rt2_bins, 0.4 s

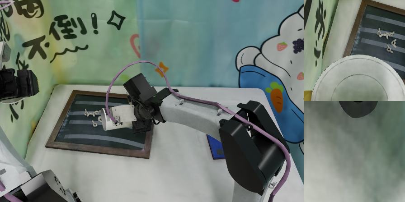R 331 95 121, 45 38 -81, 80 23 55, 75. L 215 366 353, 57 14 -81, 27 -96 2, 78. Camera -118 -2 726, 65 5 -76, 7 -100 -1

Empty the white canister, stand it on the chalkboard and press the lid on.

0 127 123 118 167 157 135 165 128 128 128 128 128 128 75
